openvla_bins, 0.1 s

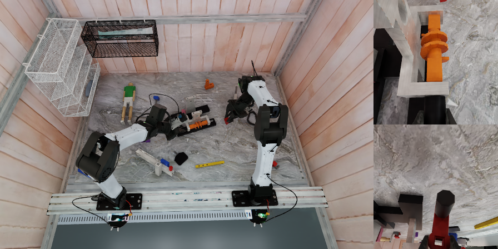R 211 -30 1027, -44 61 66, 43 79 -44, 20. L -23 24 997, 73 8 68, 30 85 -43, 20. Camera 966, -1 -49 -87

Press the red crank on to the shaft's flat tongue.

119 129 127 129 128 129 0 128 128 128 128 128 128 0
